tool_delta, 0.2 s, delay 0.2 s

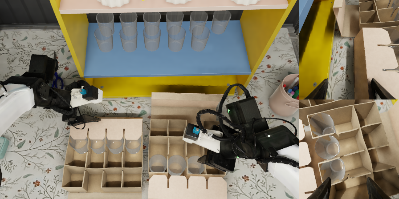R 147 757 235, -47 87 17, 29 -4 96, 57. L -155 773 371, 76 64 11, 1 16 -99, 69. Camera 869, 0 89 46, 100 0 0

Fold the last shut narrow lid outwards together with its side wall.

R494488506505498502499 L497501500499498499499
